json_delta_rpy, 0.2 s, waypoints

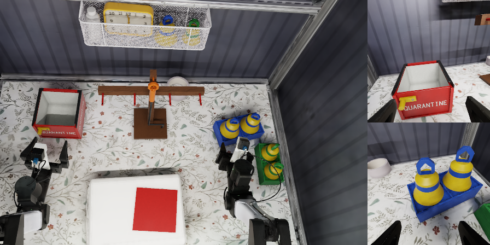R 410 -338 107, 91 -15 -38, -18 -98 -6, 76. L 415 289 159, 99 -14 0, -14 -99 -7, 92. Camera 2 -2 1205, 42 -13 -90, -6 -99 12

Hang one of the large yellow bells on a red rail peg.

{"right": {"position": {"x": 24.3, "y": -6.1, "z": 20.2}, "rotation": {"roll": -2.0, "pitch": 6.0, "yaw": 5.0}, "grip": 0.82}}
